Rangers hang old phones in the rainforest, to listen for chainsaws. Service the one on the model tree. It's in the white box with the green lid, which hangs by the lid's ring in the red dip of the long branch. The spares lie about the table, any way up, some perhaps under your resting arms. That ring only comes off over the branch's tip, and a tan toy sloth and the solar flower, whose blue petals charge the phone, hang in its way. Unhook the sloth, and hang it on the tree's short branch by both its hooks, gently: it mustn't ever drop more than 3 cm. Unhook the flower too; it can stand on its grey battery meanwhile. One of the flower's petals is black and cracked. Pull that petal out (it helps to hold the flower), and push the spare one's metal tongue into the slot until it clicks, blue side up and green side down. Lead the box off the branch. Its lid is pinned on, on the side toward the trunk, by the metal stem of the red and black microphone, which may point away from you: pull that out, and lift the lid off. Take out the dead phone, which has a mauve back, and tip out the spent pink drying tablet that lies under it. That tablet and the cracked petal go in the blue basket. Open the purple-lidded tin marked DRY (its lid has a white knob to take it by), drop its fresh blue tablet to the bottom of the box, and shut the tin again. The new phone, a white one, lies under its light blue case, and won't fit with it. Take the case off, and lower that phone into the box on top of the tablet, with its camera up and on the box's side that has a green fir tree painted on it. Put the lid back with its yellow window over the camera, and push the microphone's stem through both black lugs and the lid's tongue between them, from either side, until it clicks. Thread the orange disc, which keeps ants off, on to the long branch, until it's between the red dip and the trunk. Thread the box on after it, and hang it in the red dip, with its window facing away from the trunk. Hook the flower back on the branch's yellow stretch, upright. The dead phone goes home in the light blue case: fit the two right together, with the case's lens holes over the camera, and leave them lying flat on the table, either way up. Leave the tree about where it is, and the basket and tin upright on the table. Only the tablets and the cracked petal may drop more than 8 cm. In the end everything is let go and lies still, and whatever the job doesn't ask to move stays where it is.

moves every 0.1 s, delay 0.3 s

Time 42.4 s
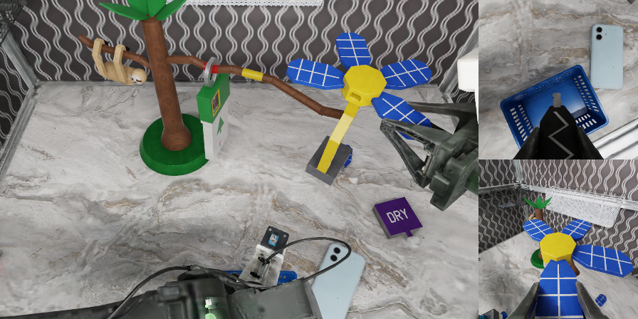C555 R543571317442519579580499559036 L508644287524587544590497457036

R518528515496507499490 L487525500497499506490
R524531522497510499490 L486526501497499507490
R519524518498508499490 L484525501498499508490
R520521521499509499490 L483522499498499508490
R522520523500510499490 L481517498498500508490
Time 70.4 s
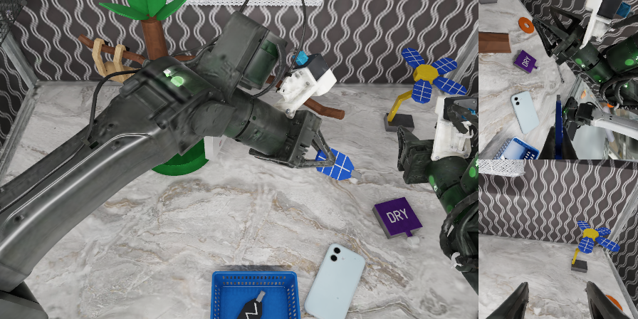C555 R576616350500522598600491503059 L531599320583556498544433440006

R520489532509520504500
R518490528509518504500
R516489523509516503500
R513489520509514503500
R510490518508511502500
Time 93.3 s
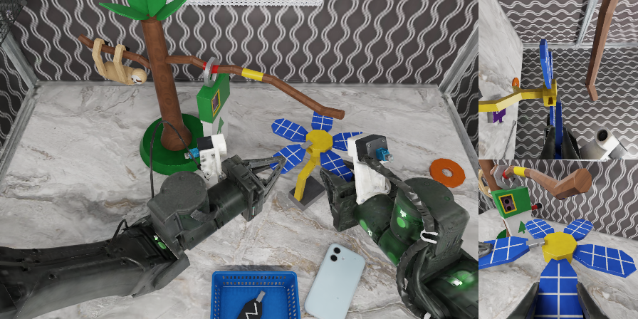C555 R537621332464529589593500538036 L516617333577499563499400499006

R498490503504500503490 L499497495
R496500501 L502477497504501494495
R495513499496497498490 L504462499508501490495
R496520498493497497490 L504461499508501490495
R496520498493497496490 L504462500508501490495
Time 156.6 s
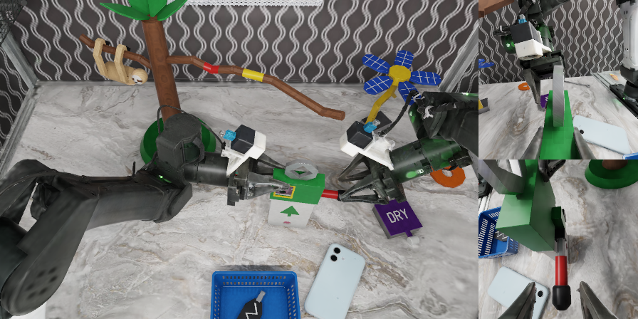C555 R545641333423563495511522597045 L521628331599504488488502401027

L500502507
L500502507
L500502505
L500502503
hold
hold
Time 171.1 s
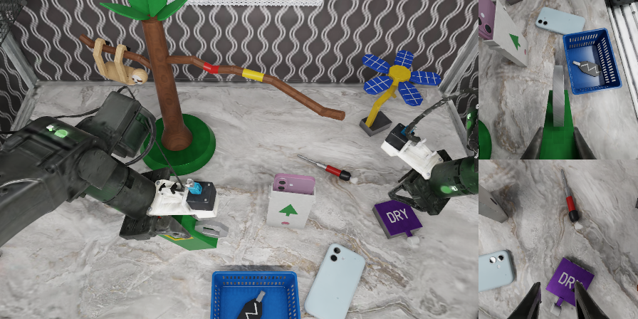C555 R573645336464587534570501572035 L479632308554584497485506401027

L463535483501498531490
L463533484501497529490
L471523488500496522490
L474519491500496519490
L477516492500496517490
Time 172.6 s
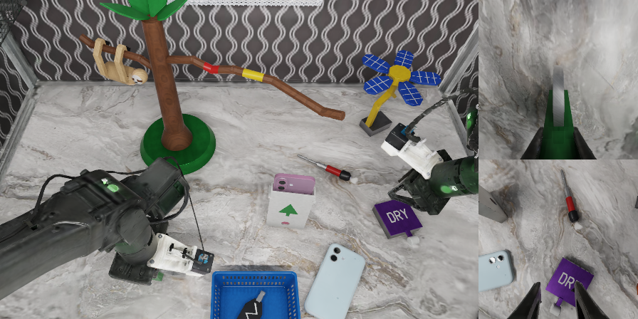C555 R573645336464587535570501572035 L462656302500600506481506402027

L493510490494497505490
L493508491494497504490
L493507490495498504490
L493507490495498504490
L493507490494498504490
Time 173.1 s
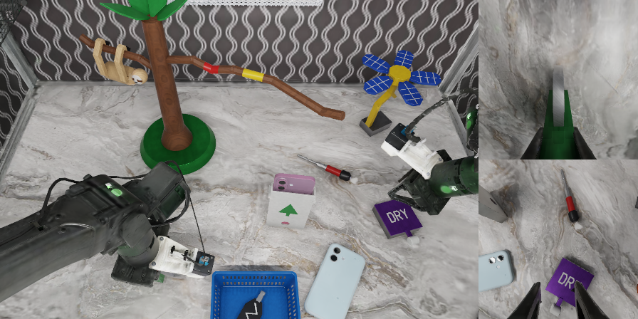C555 R573645336464587534570501572035 L462658302500600506481506402027

L493506490495498504490
L494505492496498504490
L495502493497499503490
L497500496
L498500497
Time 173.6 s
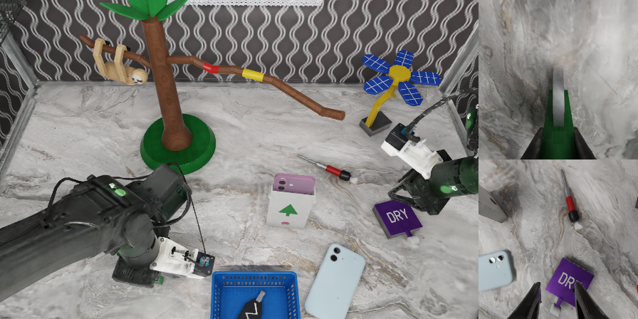C555 R573645336464587534570501572035 L461660302499600504483504402027

hold
hold
hold
hold
hold
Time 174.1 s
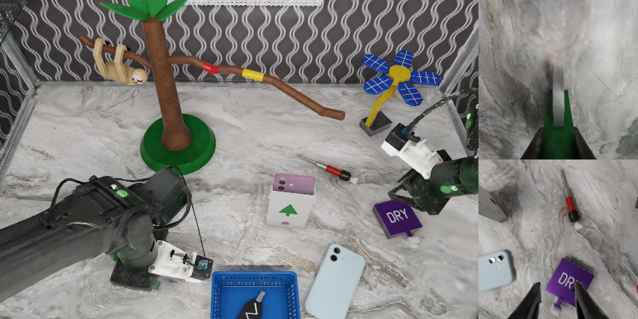C555 R573645336464587534570501572035 L460660300496600502483501401027

L501499501500500499523
L501500501500500499523
L501500501500500499521
hold
hold
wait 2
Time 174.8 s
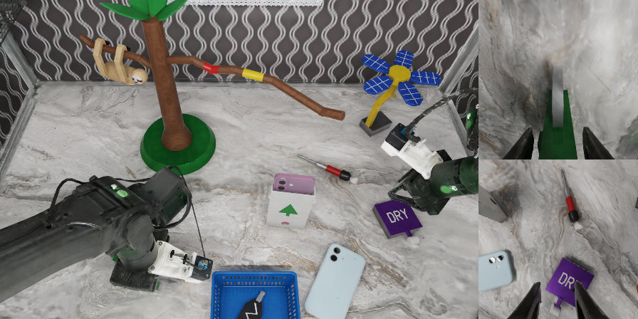C555 R573645336464587534570501572035 L460660300496600502483501401049

R491497492505505501540 L502485501
R482494484510510503540 L503470500
R481490483511511503540 L503466500
R476478487518513504519 L507466500499499490500
R474475491522516505510 L508470498497499484500
R469479485522519507500 L512475498495499477500
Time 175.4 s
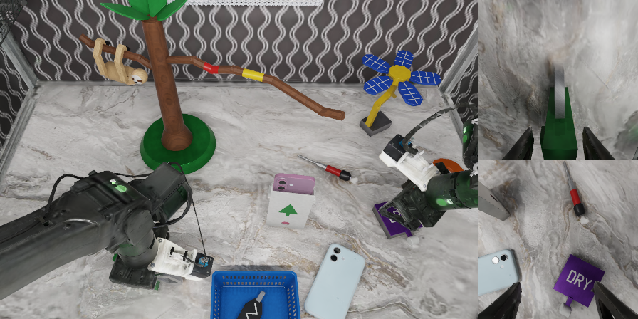C555 R570648330465586537574502568078 L461657301496600502483501401049

R469477485523522508500 L516478502496499474500
R470473493524524509500 L520482502496500472500
R472473497524526509500 L523483503497501470500
R472473502524528510500 L525484504497501469500
R474472505525530511500 L525485504497501468500
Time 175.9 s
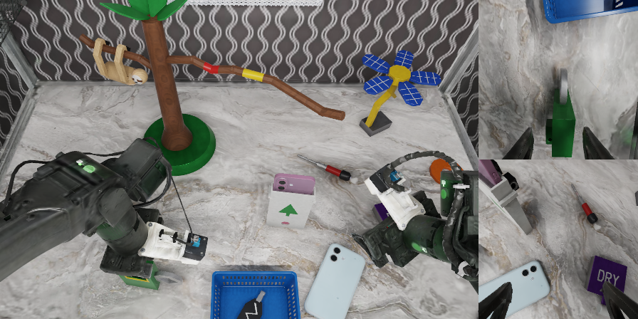C555 R557645319468574559583492555092 L463648301515599498488500401049

R475470509526532512500 L526486504497501468500
R476467513528534514500 L527486506498501467500
R475464517530535516500 L528487509499501467500
R474465517530535516500 L529489511499501467500
R474462516530534518500 L531492515499502466500
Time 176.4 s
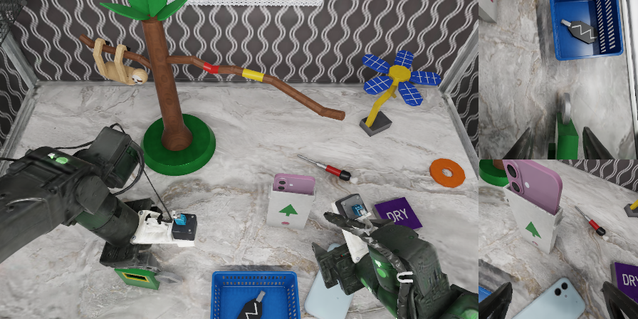C555 R540643313476558578592486538092 L469645303546589493491496400049

R471456515531532520500 L532495519499502466500
R472448515531528522500 L534498524500502466500
R475452512527523521500 L535500529501502465500
R489461507520517518500 L536502533501501467500
R496468504514512514500 L535504536502501469500
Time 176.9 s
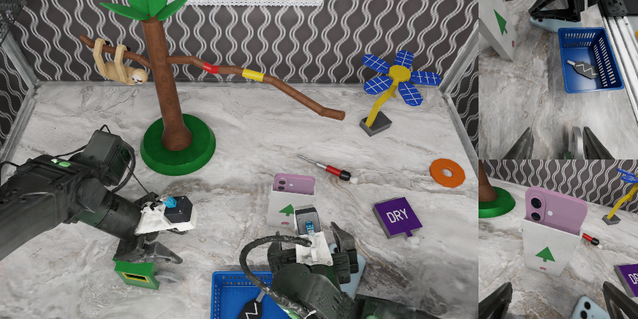C555 R527643315500537593598482507092 L477645307573568490491494401049

R500474502510508511500 L531502534503501472500
R498478501508506509500 L528499530504502475500
R497481500507504507500 L526497526505503477500
R497482500506504507500 L525497524505503478500
R497485500505503505500 L525499523504504479500
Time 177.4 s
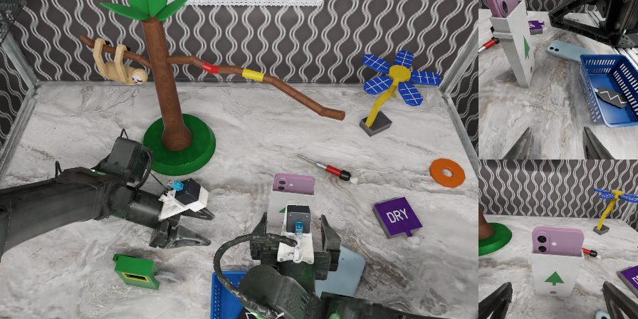C555 R523637318510522597599493491092 L488653319590543490492494401049

R498490500503502503500 L522498520504504480500
R500496500 L519496518504504482500
L517491516506504484500
L515488513507504485500
L513487512507504487500
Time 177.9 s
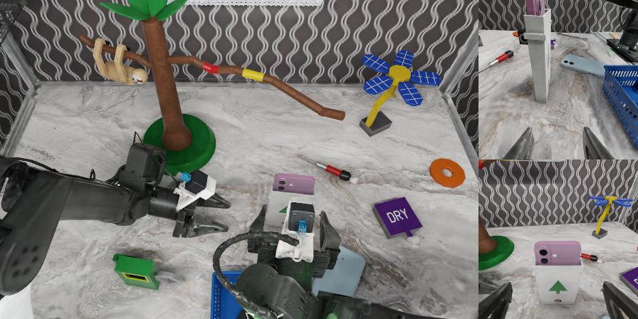C555 R522632318512517598599500487092 L495659328596525490492494401049

L510485509507503490500
L508485508507503491500
L508486506507503492500
L509491506506503492500
L509494506505503493500
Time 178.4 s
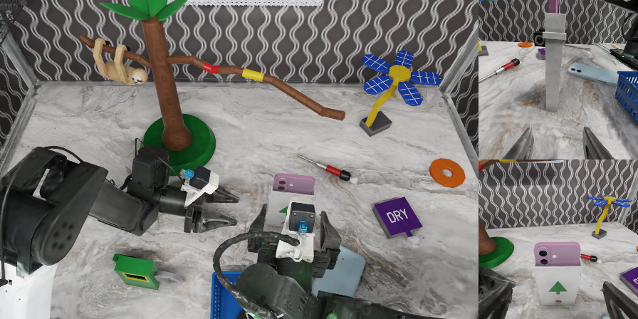C555 R522632318513517598599500487092 L499661333599514491491495401049

L508494506506503493500
L506491504506503494500
L504490502506503495500
L503490500506503496500
L503491500506503497500
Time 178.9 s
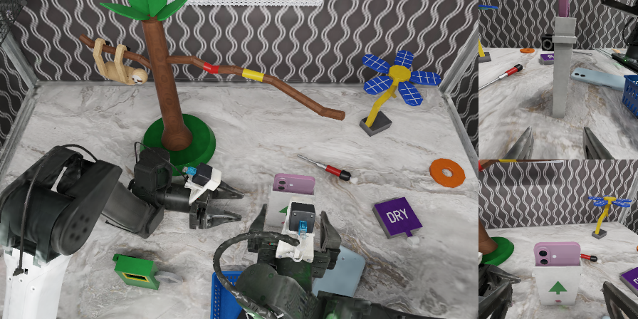C555 R522632318513517598599500487092 L501662335599509490491496401049

L503493500505502497500
L502494500505502497500
L502495499504502498500
L501497499503501499500
L501498500
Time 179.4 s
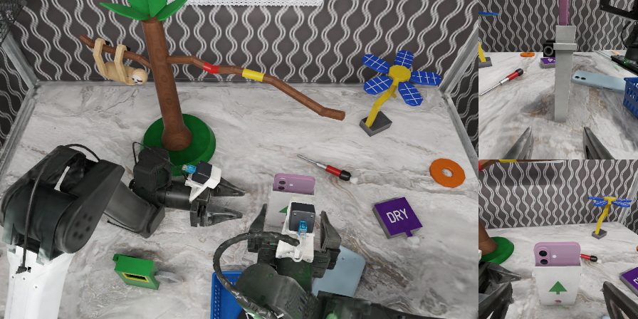C555 R522632318513517598599500487092 L502660336599507489490498401049

hold
hold
hold
hold
R502502512498499500495 L512499499501500500495
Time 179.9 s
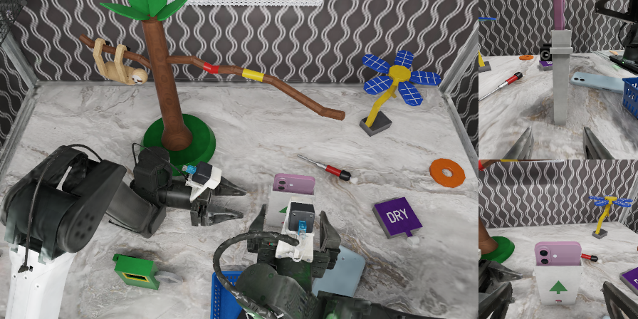C555 R522632318512517598599500488092 L502659335599506488488500401049

R503503522497498500495 L521499497501499500495
R503504527496498500500 L527500496
R501504526498497501500 L524502498
R496504521498496501500 L518504503498496500500
R494503518499497501500 L514505506497495500500
R495502514 L510505506497495500500
R495500513 L508504506498496501500
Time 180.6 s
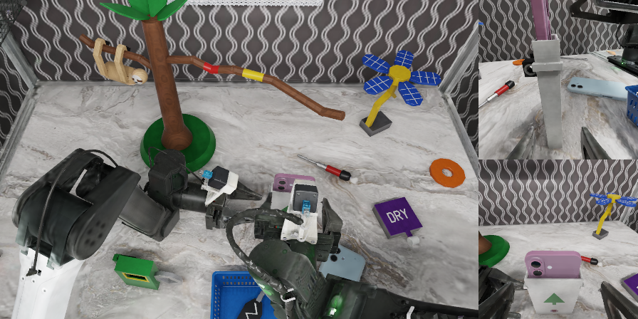C555 R524633325512521597599498488088 L511658332599505485485504401045

R495497513502499503500 L508502504498497501500
R496496514502499503500 L509502504498497501500
R496496514502499503500 L509504503497497501500
R496496514502500503500 L508506503497497501500
R495495511502500504500 L506506504496497501500
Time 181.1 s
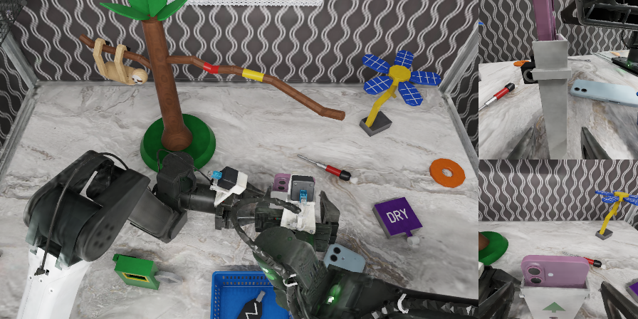C555 R524635329510523597599496490088 L515658333599505486486504401045

R495494508503500504500 L503506505497496501500
R494492507503500504500 L501505505497496501500
R495492506503500504500 L500504505498497501500
R496493506502500504500 L500504504498497501500
R496493506502500504500 L500504504498497501500
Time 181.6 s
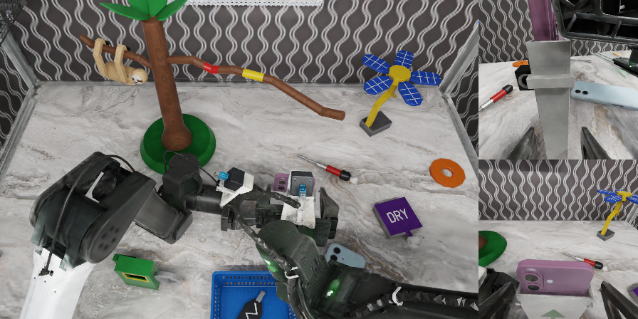C555 R525636331510524597599495491088 L517659332599505487486504401045

R496494505502501503500 L500504503498498501500
R497495504502501503500 L500503502
R498497502 L500502501
hold
hold
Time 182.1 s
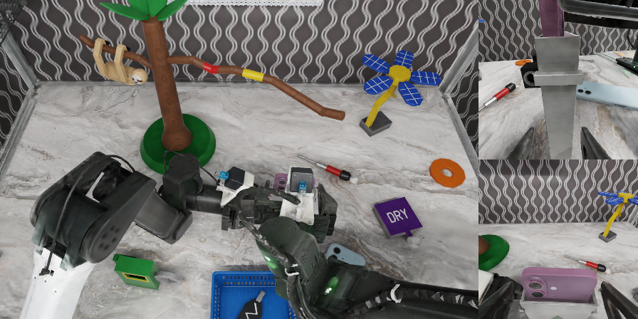C555 R523635332509522597600498491088 L517659333599505489488503401045

hold
hold
R501500500500500500460 L499500500499500500460
R501500500500500500460 L499500500499500500460
R501500500500500500460 L499500500500500500475
R501500499500500500460 L500500499500500500481
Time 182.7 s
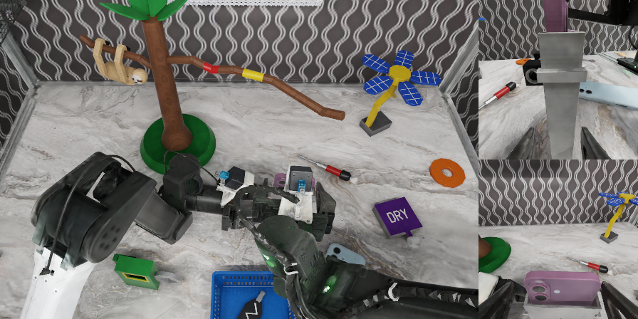C555 R523635333509522597600499491079 L517659334599505489489502401035

R500501499500500500460 L500500499501500500481
L500500500500500500481
R501494499
R501488499
R501476499
R500464499
R501452499
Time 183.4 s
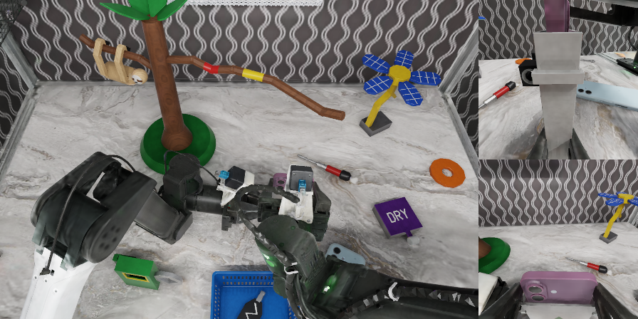C555 R523634333509522597600499491071 L517660334599505489489501401020

R501446499
R501446499
R501449498
R501451498
R502451497
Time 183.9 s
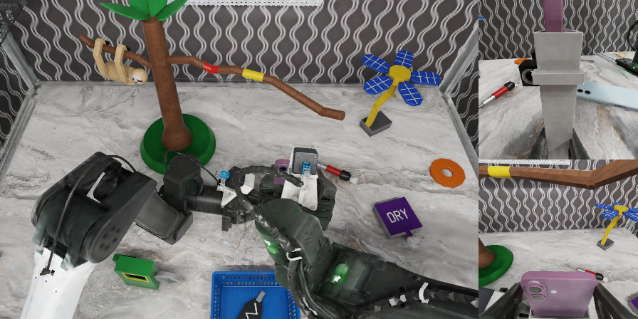C555 R523622333510522597600499490071 L517660333599505488488501401020

R502453496
R503456496
R503463495
R503468495
R510479489497501502490
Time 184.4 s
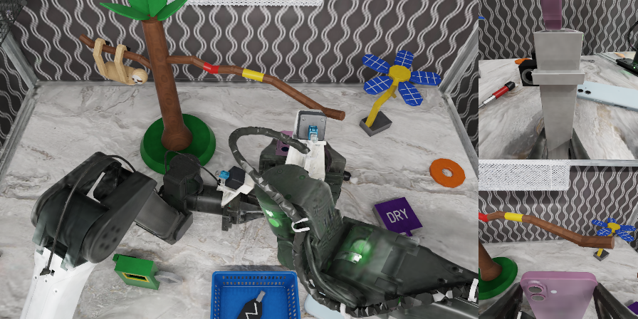C555 R522605334510522597599499490071 L517660333599505489489501401020

R516487483495503504490
R525500476491505507490
R531510471489507509490
R533517468487508510490
R525513474490506508490
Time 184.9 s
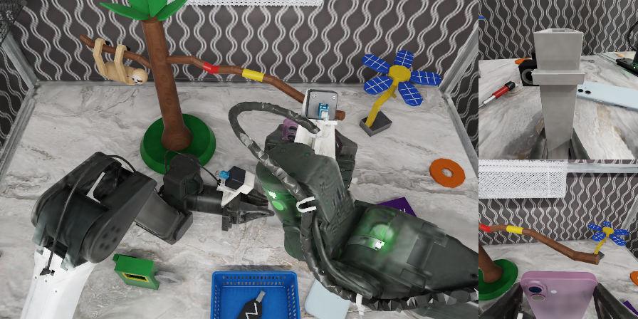C555 R525598332512525596599499488071 L517660333599505489489501401020

R525515474490506508490
R526517473490506509490
R530520469488507510490
R524516474491505508490
R526522473489506506490
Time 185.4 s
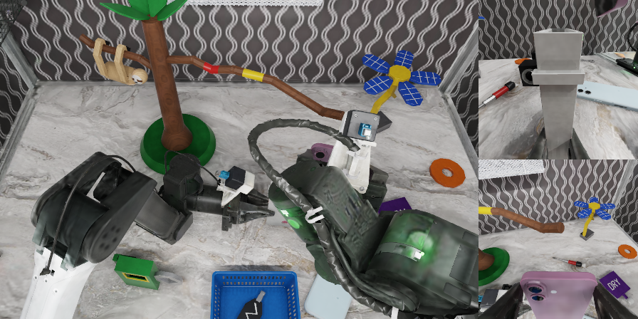C555 R534605324517540590598506479071 L517660333599505489489501401020

R528528472487506505490
R532533468485507506490
R527525474488506504490
R528525473488506504490
R530527473487507505490
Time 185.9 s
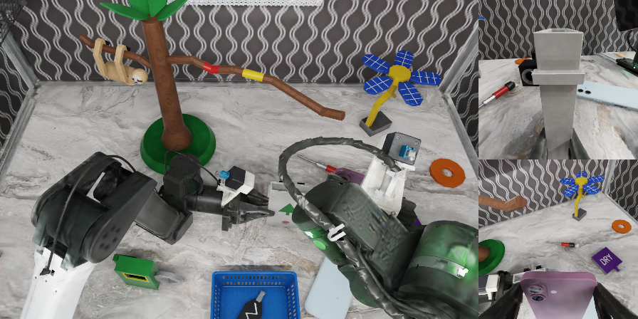C555 R543611315517552584595515471071 L517660333599505489489501401020

R536532469484508505490
R529525475487506503490
R528526476487506504490
R528530477485507505490
R531533476484507505490
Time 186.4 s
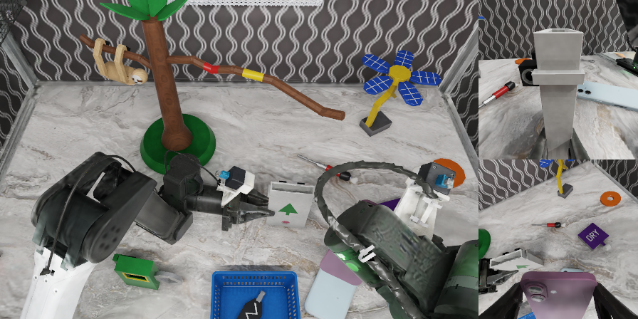C555 R552619307517565574590520462071 L517660333599505489489501401020

R532535477482507506490
R530537478480506508490
R524534482482504506490
R520535485481501507490
R519537488481500509490
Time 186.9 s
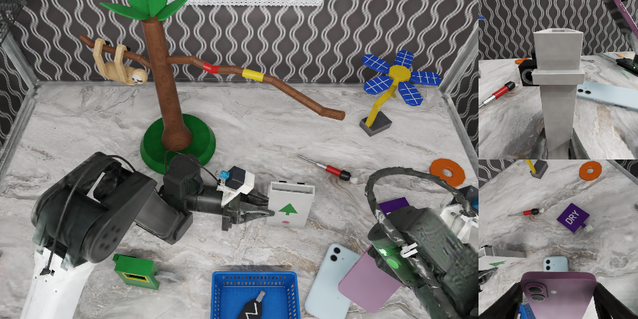C555 R564628301518577561582523447071 L517660333599505489489501401020

R515531491484500509490
R513532495484498511490
R510532500484498513490
R510530502486498511490
R509532502485498512490
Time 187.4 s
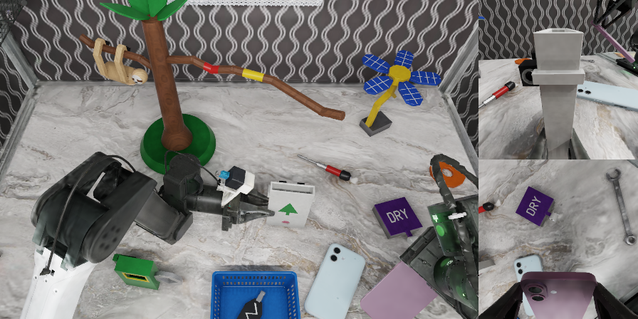C555 R576640297517589541570518431071 L517660333599505489489501401020

R509533504485498513490
R509527502488499512490
R510529502487500512490
R510527502487501513490
R509525501487501512490
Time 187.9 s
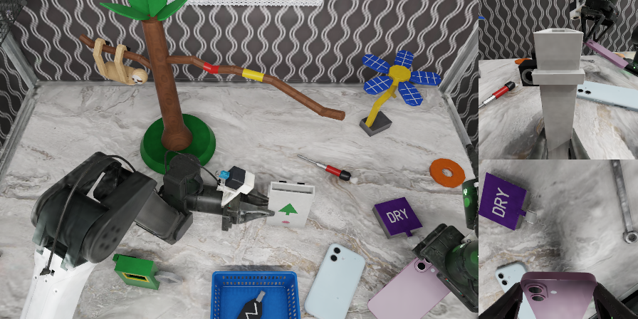C555 R585652299508598521562511422071 L517660333599505489489501401020

R508520502489501511490
R505514504492500510490
R505512502492501510490
R503511499492501509490
R499508495493500509490
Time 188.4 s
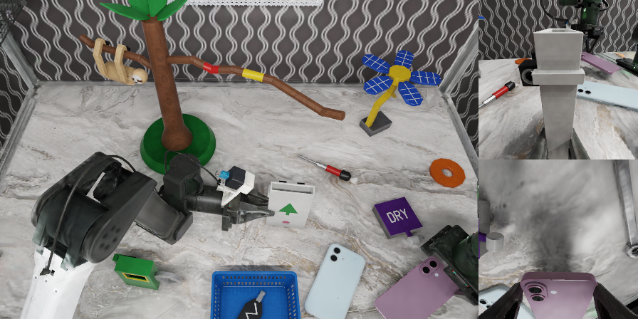C555 R592663300498600504555504417071 L517660333599505489489501401020

R496505494493500508490
R495505493493500508490
R495505493492500508490
R496506492492500508490
R496505491492500508490
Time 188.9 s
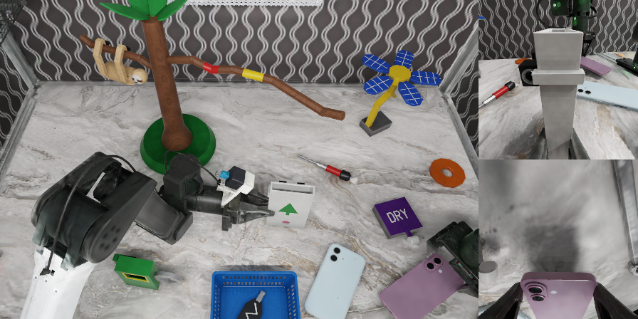C555 R596667303493600499552502414071 L517660333599505489489501401020

R494503490493500508490
R491501489494499507490
R489499489495499507490
R489498488495498507490
R489498488495499507490
